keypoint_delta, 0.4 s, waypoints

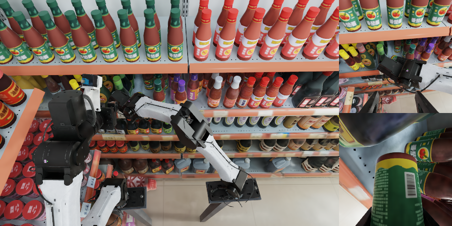R -140 786 575, 15 67 73, 33 -73 60, 59. L -198 489 355, 10 50 86, 99 0 -12, 51. Camera 881, -2 84 55, 100 2 0

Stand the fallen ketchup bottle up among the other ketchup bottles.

R496487503540469519484527477 L500501499495499501504498500
